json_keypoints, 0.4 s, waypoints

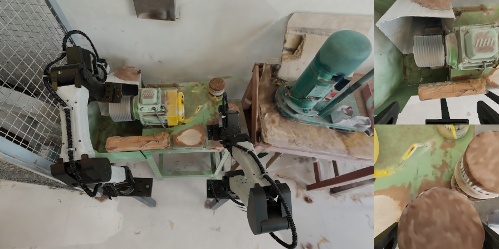R 261 -179 81, 62 11 -77, 17 -99 0, 93. L 274 268 295, 42 0 -91, -2 -100 0, 94. Camera -161 -45 896, 47 2 -88, 3 -100 -1
{"right": {"points": [186.2, -192.7, 174.4, 251.3, -123.6, 81.7, 270.6, -235.4, 81.3]}, "left": {"points": [223.4, 267.9, 404.4, 272.7, 210.7, 295.1, 274.4, 324.7, 295.6]}}

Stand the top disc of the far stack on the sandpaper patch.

{"right": {"points": [270.3, -192.9, 229.5, 335.0, -123.6, 136.5, 354.7, -235.9, 136.4]}, "left": {"points": [223.3, 267.9, 404.4, 272.6, 210.7, 295.1, 274.4, 324.7, 295.7]}}
